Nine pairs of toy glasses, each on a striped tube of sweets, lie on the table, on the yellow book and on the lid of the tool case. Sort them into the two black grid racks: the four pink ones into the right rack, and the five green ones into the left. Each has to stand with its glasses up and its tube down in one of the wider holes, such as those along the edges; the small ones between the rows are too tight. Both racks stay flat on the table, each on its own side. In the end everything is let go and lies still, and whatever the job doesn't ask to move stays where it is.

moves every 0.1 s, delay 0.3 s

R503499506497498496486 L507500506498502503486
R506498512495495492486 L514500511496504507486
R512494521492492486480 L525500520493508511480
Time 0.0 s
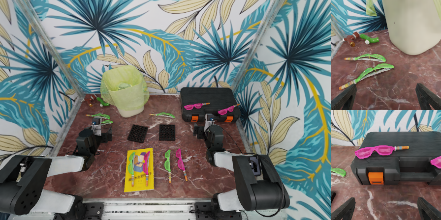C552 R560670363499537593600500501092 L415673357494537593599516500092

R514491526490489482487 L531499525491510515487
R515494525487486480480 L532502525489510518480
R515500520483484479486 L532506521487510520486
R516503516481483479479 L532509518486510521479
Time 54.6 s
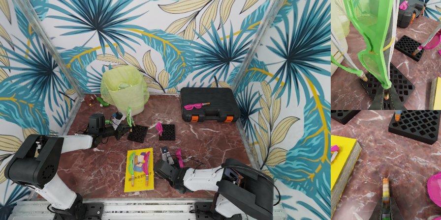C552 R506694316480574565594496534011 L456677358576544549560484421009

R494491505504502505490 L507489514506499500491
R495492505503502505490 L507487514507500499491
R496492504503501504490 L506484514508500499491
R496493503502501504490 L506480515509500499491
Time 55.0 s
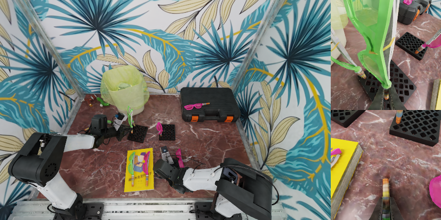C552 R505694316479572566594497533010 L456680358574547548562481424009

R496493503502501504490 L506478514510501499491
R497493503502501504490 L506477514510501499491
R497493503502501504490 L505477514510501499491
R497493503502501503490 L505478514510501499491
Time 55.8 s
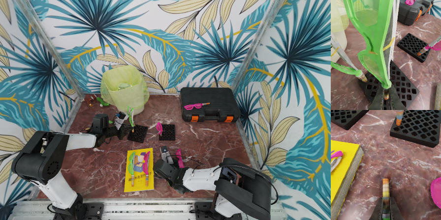C552 R505694317479572566594498533010 L457679361574546550562483424009

R497493503502501503490 L501496499
R497493503502501503490 L500497499
R497493503502501503490 L500498499
R497493503502501503490 L500498499
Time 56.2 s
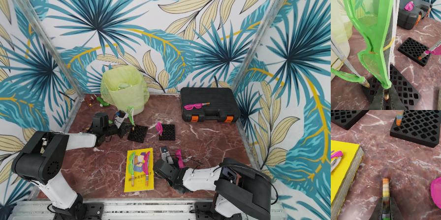C552 R505694317479572566594498533010 L458677362574543552562486423009

R497493503502501503490 L500498499
R497493503502501503490 L500498499
R497493503502501503490 L500498499
R497493503502501503490 L500498499
R497493503502501503490
R497493503502501503490
R497493503502501503490
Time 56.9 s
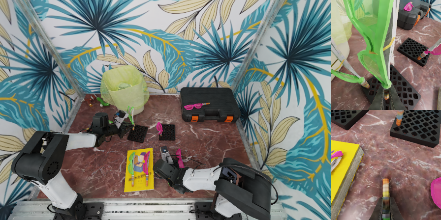C552 R505694317479572566594498533010 L458676362575543551561486422009

R497493503502501503490
R497493503502501503490
R497493503502501503490 L506502503
R497493503502501503490 L512504507
R497493503502501503490 L516507511
R497493503502501503490 L516513513
R497493503502501503490 L509518511497497501491
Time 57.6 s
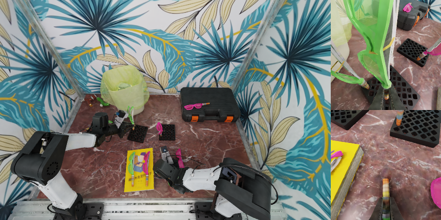C552 R505694317479572566594498533010 L459676362575542551561486422009

R497493503502501503490 L504521509497496501491
R497493503502501503490 L502519508497496501491
R497493503502501503490 L503518508498496501491
R497493503502501503490 L502518507498497501491
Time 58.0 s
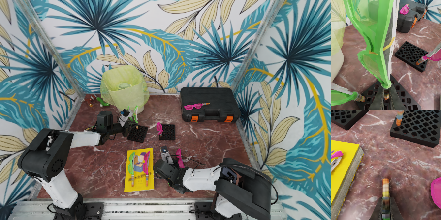C552 R505694317479572566594498533010 L464677364576541550559487420009

R497493503502501503490 L501518506498497501491
R497493503502501503490 L499516506498497501491
R497493503502501503490 L498516506498497501491
R497493503502501503490 L498516505498497501491
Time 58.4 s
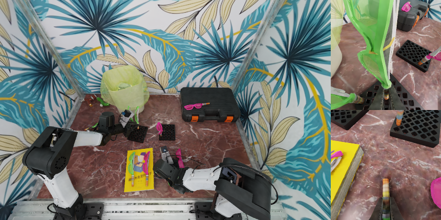C552 R505694317479572566594498533010 L465679365576542550559487421009

R497493503502501503490 L498515505498497501491
R497493503502501503490 L497514505498497501491
R497493503502501503490 L497513504498497501491
R497493503502501503490 L497513504498497501491
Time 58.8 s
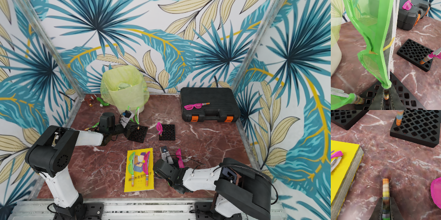C552 R505694317479572566594498533010 L465681365576542550560487421009

R497493503502501503490 L498513504498497501491
R497493503502501503490 L498513503497497501491
R497493503502501503490 L498511503497497501491
R497493503502501503490 L498505502
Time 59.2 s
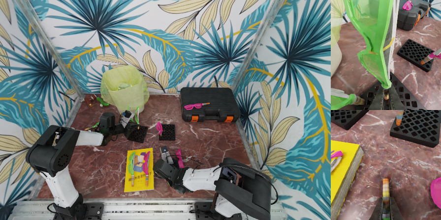C552 R505694317479572566594498533010 L465681366576541551560488421009

R497493503502501503490 L499501502
R497493503502501503490
R497493503502501503490
R497493503502501503490
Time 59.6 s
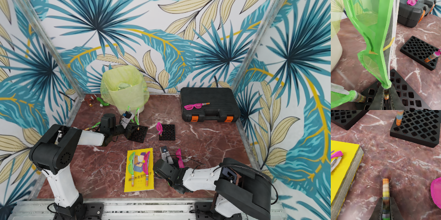C552 R505694317479572566594498533010 L464684366574543552562486423009

R497493503502501503490
R497493503502501503490
R497493503502501503490 L502503499
R497493503502501503490 L504505499
R497493503502501503490 L503506500
R497493503502501503490 L502504501
R497493503502501503490 L501504501
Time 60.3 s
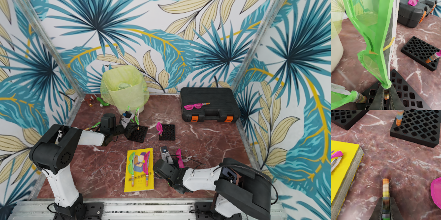C552 R505694317479572566594498533010 L464684367574543552562486423009

R497493503502501503490 L501505501
R497493503502501503490 L501505501500500500491
R497493503502501503490 L500505501
R497493503502501503490 L500506499504500499491
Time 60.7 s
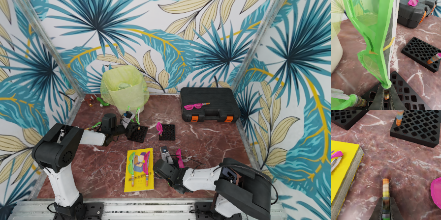C552 R505694317479572566594498533010 L465684368574542552562487423009

R497493503502501503490 L499507497507500499491
R497493503502501503490 L499509494511500498491
R497493503502501503490 L498511490513500497491
R497493503502501503490 L498512490511500498491
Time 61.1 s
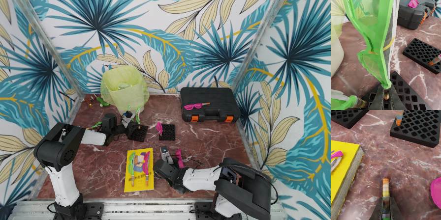C552 R505694317479572566594498533010 L465684369575539554562489422009

R497493503502501503490 L498505493508500499491
R497493503502501503490 L499500495504500499491
R497493503502501503490 L499500496
R497493503502501503490 L499502495
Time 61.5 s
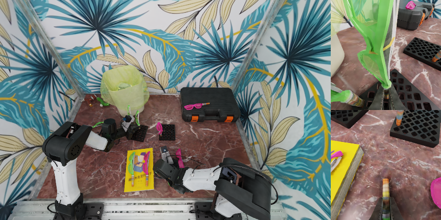C552 R505694317479572566594498533010 L465687368576531558561496421009

R497493503502501503490 L499504494
R497493503502501503490 L499505494
R497493503502501503490 L499505495
R497493503502501503490 L499503497
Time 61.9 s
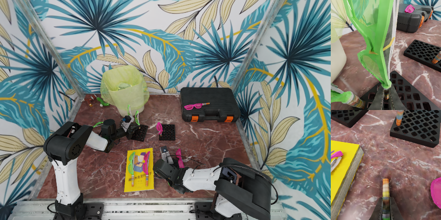C552 R505694317479572566594498533010 L465686368576528559561499421009

R497493503502501503490 L500502498
R497493503502501503490
R497493503502501503490
R497493503502501503490
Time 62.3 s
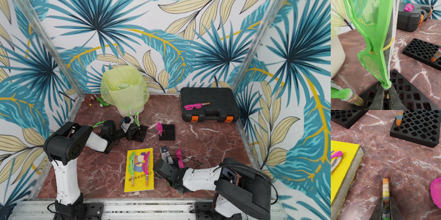C552 R505694317479572566594498533010 L464687367576529558561498421009

R497493503502501503490
R497493503502501503516 L500500500500500500517
R497493503502501503516 L500501500500500500517
R497493503502501503513 L500500500500500500514
R495489504503501504500
R495489504502501504500
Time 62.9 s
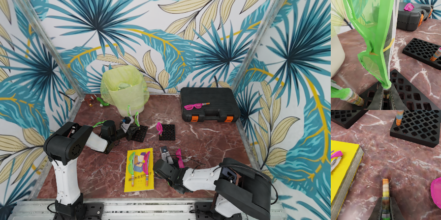C552 R505694317479572566594497533018 L464687367576529558561498421018

R495490504502501504500
R496480500502501504500 L489496491
R498472497502501503500 L477492482
R502462498501499500500 L478483471500507506500
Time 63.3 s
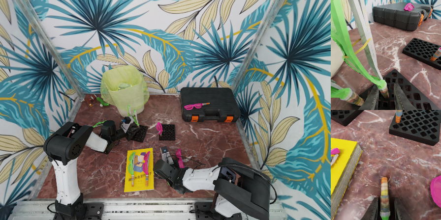C552 R505694317479572566594497533025 L464687367576529558561498421025

R506457502499497495500 L483467469504513510500
R507471503498498493500 L494468479505513509500
R513481511496494488500 L504479472502516511500
R520491518493491483500 L508494465497518514500
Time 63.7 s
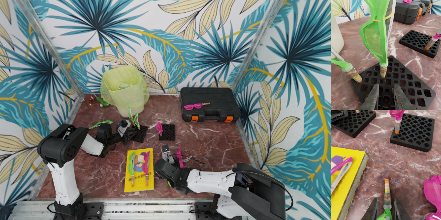C552 R504683316476570568594501533025 L458686359575534556560498420025

R522489526492487481500 L512493460497521517505
R517483529493483483500 L516485460500523517505
R515483529493480483500 L520484463502524517500
R517487528492479483500 L520488463501524518500
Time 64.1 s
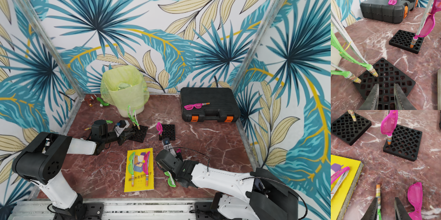C552 R509678321482574565594493534025 L459681353578541548550506414026

R510494517493482486500 L512494472500517513500
R510497517492482486500 L510496476501515514500
R512496520492481486500 L510496479503515516500
R509496519494485489500 L509492486504512513500
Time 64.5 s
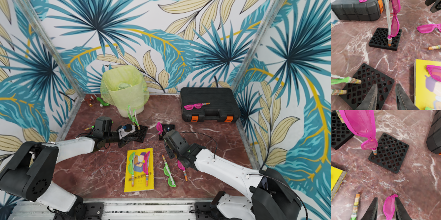C552 R516671333486578560588483544025 L466676344579552531528515405030

R512493523495485489500 L512489487506514513500
R513494523493483488500 L511491487506514514500
R509495520494485490500 L508491490505511512500
R513493524494485490500 L511493489506513513500
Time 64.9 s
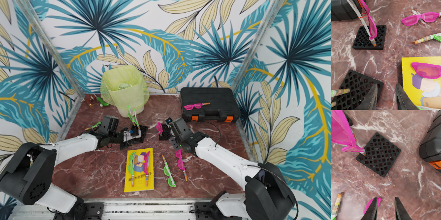C552 R521668341489583555579474555025 L471677337575563520510519402030

R514494524493483488500 L510497488505513515500
R510496521493485490500 L509497490505511513500
R514496525493486490500 L511499489505513513500
R515496525492484489500 L509502488504513515500
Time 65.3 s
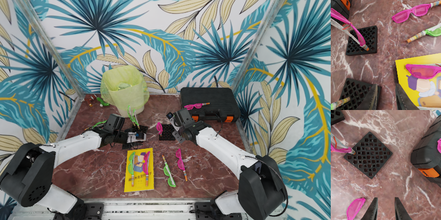C552 R525665350492586550570469565025 L475676335568571516495526403030

R511497522493486491500 L508501490503512513500
R515496524493486490500 L510499489504513514500
R516497523492485489500 L509500487504514515500
R513498522493486491500 L507500488504512513500
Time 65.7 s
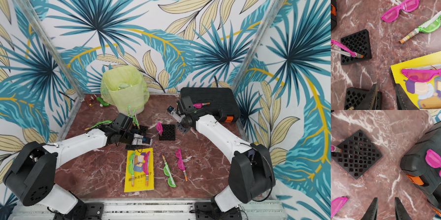C552 R531662360496588547560464572025 L481676332561578511479530407030

R517498523492485490500 L508500486504513514500
R520498523491484489500 L507500485504514515500
R516499520492486491500 L507498488503512513500
R519501520492485491500 L508498485504513514500
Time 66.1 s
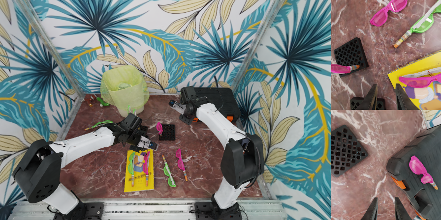C552 R535659368500590544550462577025 L485676329554584509466531411030

R522502519490483489500 L507499484504515516500
R517503516492486492500 L505499487503512514500
R521505515492485491500 L506499486503513515500
R523507512490483490500 L504499486504514517500
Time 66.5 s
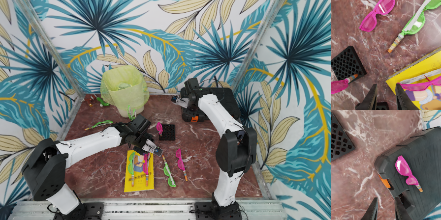C552 R541656377504591542537460584025 L490677326545589507451531419030

R526506518491481489500 L508499485505516519500
R531508518491480488500 L509499482505518521500
R532512512490479488500 L506500483505518522500
R531513511490478489500 L502500484505518523500
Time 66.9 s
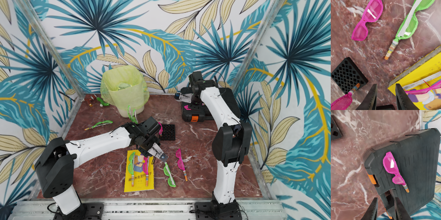C552 R547654385507592540523460589025 L495677322534594507436528428030

R530516510490477489500 L500501485506518524500
R528518509491478490500 L497502486505517523500
R520518504492482493500 L492502489503513519500
R516519503492485494500 L489503491502511517500
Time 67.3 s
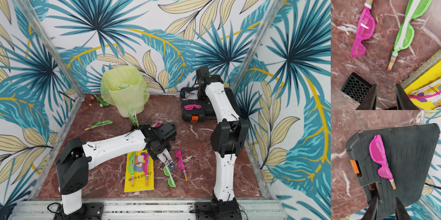C552 R557654392511592538504461592025 L504677318520598509420522444030

R512519504494487496500 L489502493502509515500
R511519506495488497500 L492502494502509514500
R511519505495490497500 L494502493502509512500
R508519505495493499500 L492503494501507511500
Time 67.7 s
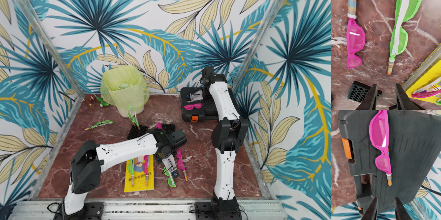C552 R564656394513592536487465593025 L506680315506599513411512456030

R505519505496494500500 L490503496500505509500
R503517504497495500500 L490503498500504508500
R503517503497496501500 L491504498499504507500
R503519503496497501500 L492505497499504507500
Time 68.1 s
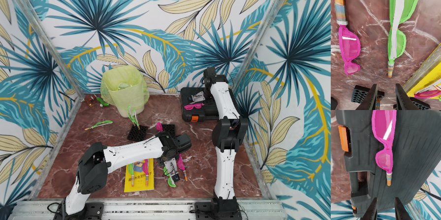C552 R567659396514593535480468593025 L507682314500599516408506462030

R503518501496497501500 L493503496499503506500
R502518500496497501500 L493500496499503505500
R501515500496498501500 L494497497499502504500
R501514499496498501500 L494497497499502504500
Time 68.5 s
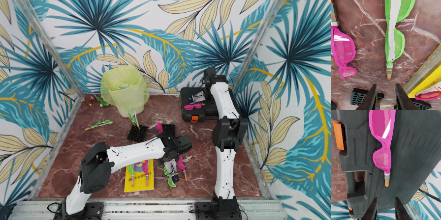C552 R567660397514592536478468592025 L507685314497599517407503465030

R501513499496498501500 L493497497499502504500
R501513499496498502500 L493497497498502504500
R501512499496498502500 L494497497498501503500
R501507499497499501500 L495497497499501503500
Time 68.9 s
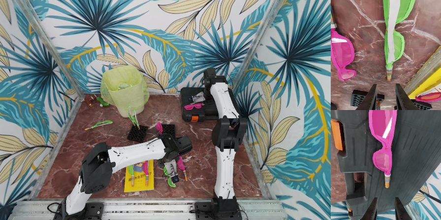C552 R567661398514592536477468592025 L507685314496598517406503465030

L496499498
R498498498 L497499499
R498498499
R499499499
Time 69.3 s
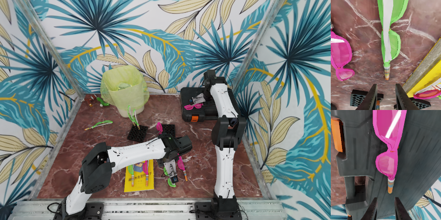C552 R568665398513594533477471593025 L505684314494599516406500466030

R499499499
hold
hold
hold
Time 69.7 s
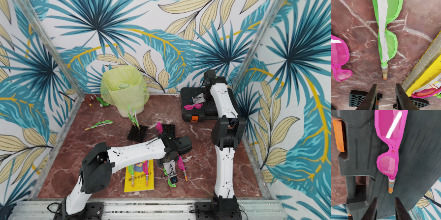C552 R568665397513594532476471593025 L505684313493598516406499467030

R503502506503501501500 L501509502500498499500
R505506512505503501500 L502517504500496499500
R504506512504502501500 L502517504500496499500
R505507513504502501500 L499520504500496500500
R505511512503502501500 L497519504500496500500
R504513511502502501500 L497516504500496499500
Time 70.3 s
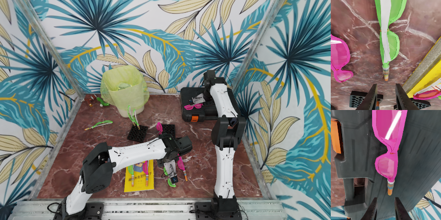C552 R568666399513593534477469592025 L506686314494598516406499466030

R504516509 L497515504500496499500
R503517507 L497514504500497499500
R503515506 L497513504500497500500
R503516505 L496513504499497500500
